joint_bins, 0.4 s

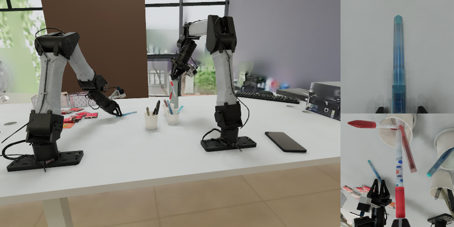R joints 10 106 108 -80 -26 82, 365 -170 215, 10 47 -88, -92 -28 -26, 5. L joints -14 115 66 -9 28 37, 422 123 17, 33 -57 -75, -86 -51 0, 34. Camera -580 22 329, 94 -18 -31, -18 -98 0

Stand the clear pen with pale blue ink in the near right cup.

118 125 88 165 101 135 0 128 130 126 132 128 127 92
